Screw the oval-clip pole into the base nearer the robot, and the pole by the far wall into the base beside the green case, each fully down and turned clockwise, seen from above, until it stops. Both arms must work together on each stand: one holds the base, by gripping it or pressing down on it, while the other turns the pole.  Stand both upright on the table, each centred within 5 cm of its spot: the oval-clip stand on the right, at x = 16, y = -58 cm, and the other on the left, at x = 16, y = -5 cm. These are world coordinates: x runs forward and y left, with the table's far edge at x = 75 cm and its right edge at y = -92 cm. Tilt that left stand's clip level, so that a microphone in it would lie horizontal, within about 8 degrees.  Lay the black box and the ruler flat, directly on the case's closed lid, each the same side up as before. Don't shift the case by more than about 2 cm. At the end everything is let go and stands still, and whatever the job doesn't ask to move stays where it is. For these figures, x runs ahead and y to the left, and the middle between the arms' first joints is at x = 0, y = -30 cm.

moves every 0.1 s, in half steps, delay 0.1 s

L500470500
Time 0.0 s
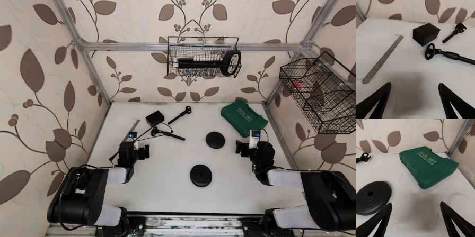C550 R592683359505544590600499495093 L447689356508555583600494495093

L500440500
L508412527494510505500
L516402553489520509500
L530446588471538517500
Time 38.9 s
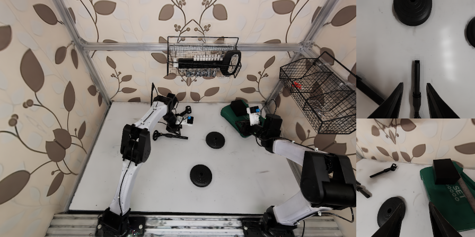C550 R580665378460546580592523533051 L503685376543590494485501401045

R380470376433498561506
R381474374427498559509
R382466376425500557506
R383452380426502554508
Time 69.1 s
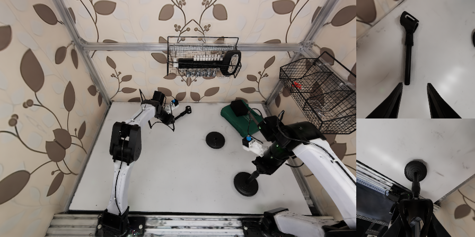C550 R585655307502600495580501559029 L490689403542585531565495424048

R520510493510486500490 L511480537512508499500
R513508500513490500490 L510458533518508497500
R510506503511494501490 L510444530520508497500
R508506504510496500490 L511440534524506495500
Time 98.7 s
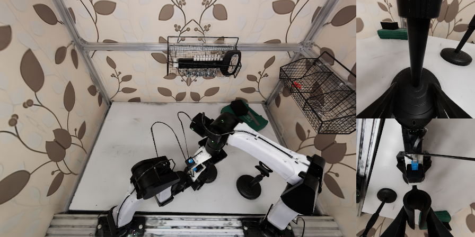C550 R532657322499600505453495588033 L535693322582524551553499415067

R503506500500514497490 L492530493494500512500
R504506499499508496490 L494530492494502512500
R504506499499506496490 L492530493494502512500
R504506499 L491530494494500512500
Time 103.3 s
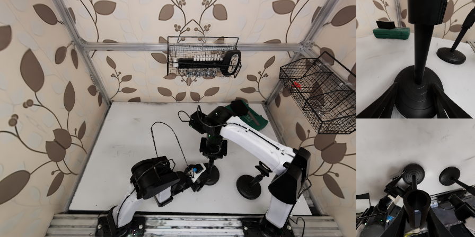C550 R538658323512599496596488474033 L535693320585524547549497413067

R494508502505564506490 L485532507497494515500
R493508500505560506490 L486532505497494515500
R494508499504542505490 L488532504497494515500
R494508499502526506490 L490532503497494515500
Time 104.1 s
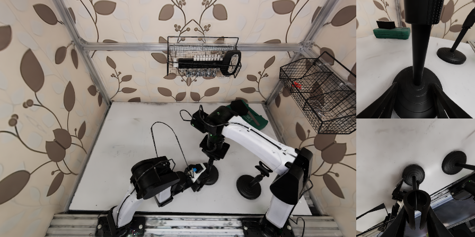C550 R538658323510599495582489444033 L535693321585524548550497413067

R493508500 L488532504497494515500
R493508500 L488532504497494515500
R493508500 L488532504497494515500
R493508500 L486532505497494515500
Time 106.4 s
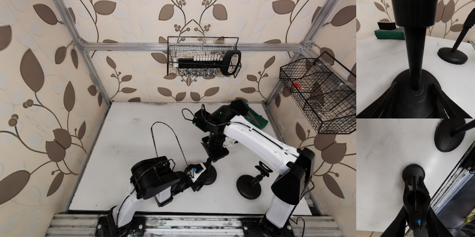C550 R537658322505600491538490408033 L535693321584524549550499414067

R513506497501502494490 L490534500493496513500
R513506497 L490534500493496513500
R513506497 L490534500493496513500
R513506497 L490534500493496513500
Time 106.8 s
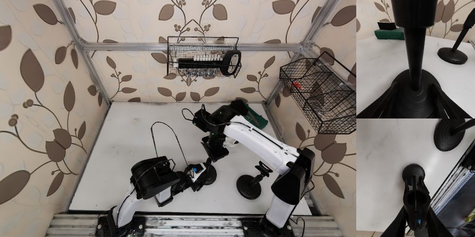C550 R537658322504600491537490408033 L535693321584524549550499414067

R513506497 L488534501493496513500
R513506497 L488534501493496513500
R513506497 L490534500493496513500
R513506497 L490534500493496513500
R513506497 L490534500493496513500
R513502497 L488534501493496513500
R513500497 L490534500493496513500
R513500497501498494540 L490534500493496513500
R513500497501498494540 L490534500493496513500
R515500496501498494540 L488534501493496513500
R535496480496494485518 L488534501493496513500
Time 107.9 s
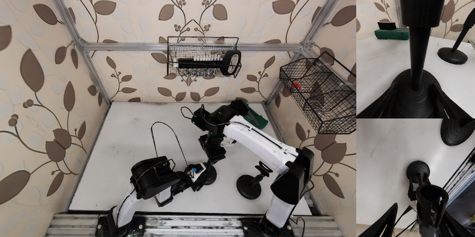C550 R532659326498600495535496406075 L535693321584524549550499414067

R545492473493494480513 L490534500493496513500
R547492472493492480505 L490534500493496513500
R544490472492494483500 L490534500493496513500
R539490475493494485500 L490534500493496513500
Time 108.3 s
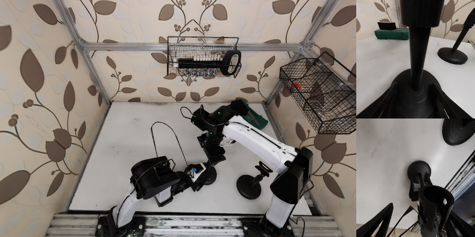C550 R534660325501600494536494407088 L535693321584524549550499414067

R531488478494496489500 L490534500493496513500
R522486486500472497500 L488534501493496513500
R514488495502446503500 L488534501493496513500
R507492502506410508500 L490534500493496513500
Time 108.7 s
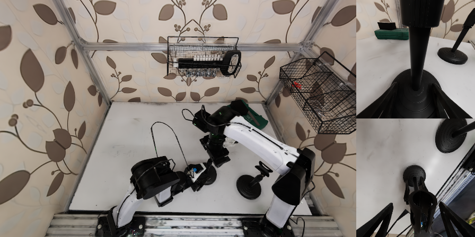C550 R538658323505600493545492411088 L535693321584524549550499414067

R502498509510382510500 L490534500493496513500
R500500513507362510500 L490534500493496513500
R495500516506352511500 L490534500493496513500
R492498519504346509500 L490534500493496513500
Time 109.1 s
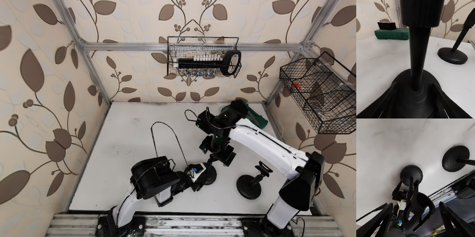C550 R540658322504600497588495452088 L535693321584524549550499414067

R492502516502344506500 L488534501493496513500
R491500512502342506500 L488534501493496513500
R490500510500342507500 L490534500493496513500
R487500510500342507500 L490534500493496513500
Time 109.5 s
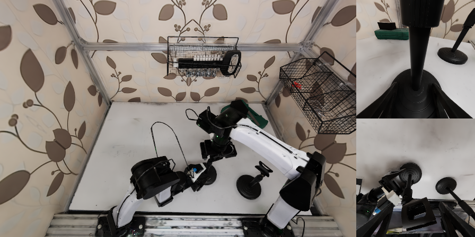C550 R541658323505600498597496526088 L535693321584524549550499414067

R486500508500340507500 L490534500493496513500
R483500508500340507500 L488534501493496513500
R482500506499340508500 L490534500493496513500
R478500504499340508492 L490534500493496513500
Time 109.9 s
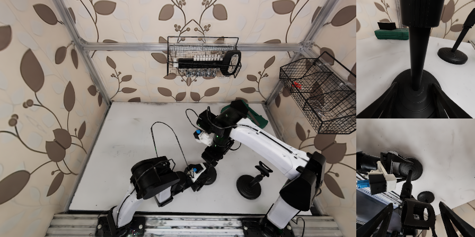C550 R541658323505600498552499585088 L535693321584524549550499414067

R474502502499340508492 L490534500493496513500
R471502502499358508490 L488534501493496513500
R470502500499376508494 L488534501493496513500
R470502500499416508500 L490534500493496513500
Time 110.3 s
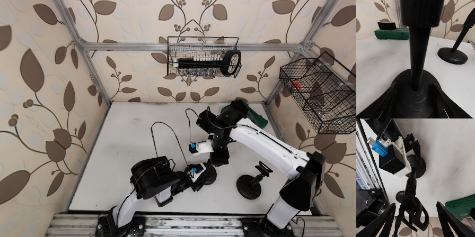C550 R540658324505600499485501599075 L535693321584524549550499414067

R473502501499450508500 L490534500493496513500
R474502502499474508500 L490534500493496513500
R475504504500486507500 L490534500493496513500
R475502504500492507500 L490534500493496513500
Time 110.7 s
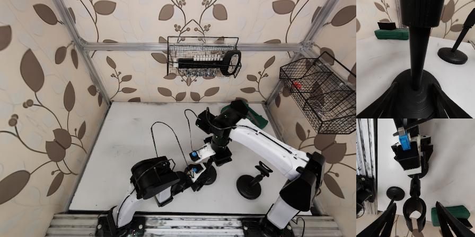C550 R540658324505600500466502594075 L535693321584524549550499414067

R475502504499496508500 L490534500493496513500
R478502501499498508500 L488534501493496513500
R481504502498500507500 L488534501493496513500
R486504501 L490534500493496513500
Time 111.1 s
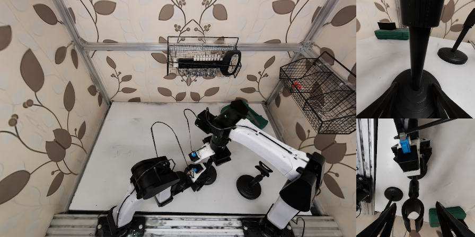C550 R538658324503600501463500593075 L535693321584524549550499414067

R492504499 L490534500493496513500
R496504498 L490534500493496513500
L488534501493496513500
L490534500493496513500
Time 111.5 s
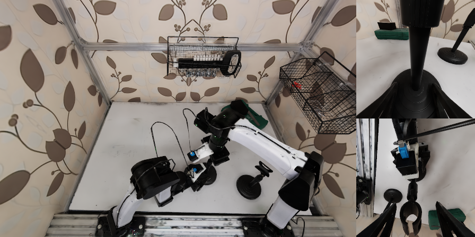C550 R537658324501600500463501593075 L535693321584524549550499414067

L490534500493496513500
R501502492499498498476 L490534500493496513500
R499502486499494498476 L490534500493496513500
R499502486499494498488 L490534500493496513500
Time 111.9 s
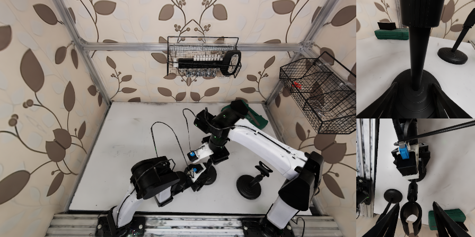C550 R536658323501600500463501593052 L535693321584524549550499414067

R504504489 L490534500493496513500
R507502492499498498460 L488534501493496513500
R508502494500498497460 L488534501493496513500
R509502496502498499468 L488534501493496513500
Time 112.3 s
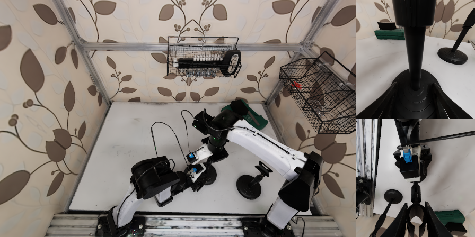C550 R535659323501600499461501592033 L535693321584524549550499414067

R509502496502498499468 L490534500493496513500
R509502496500498497468 L490534500493496513500
R508504497500510497490 L490534500493496513500
R508504497499520498490 L490534500493496513500
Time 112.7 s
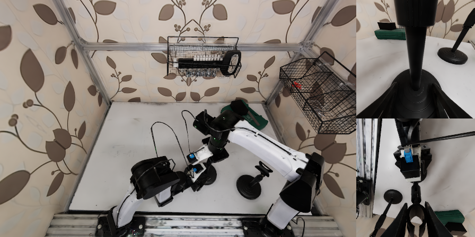C550 R536659322500600500461500592033 L535693321584524549550499414067

R506504495499536498490 L490534500493496513500
R506504495499550498490 L490534500493496513500
R506504495499560498490 L490534500493496513500
R505504494499566498490 L488534501493496513500
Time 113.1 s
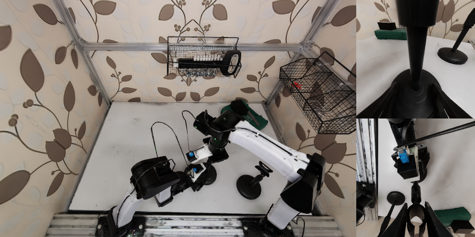C550 R536659322500600500476500597033 L535693321584524549550499414067

R505504494498570497490 L488534501493496513500
R504504495499572498490 L488534501493496513500
R501504494497566500490 L490534500493496513500
R498504494498558501490 L490534500494496515500
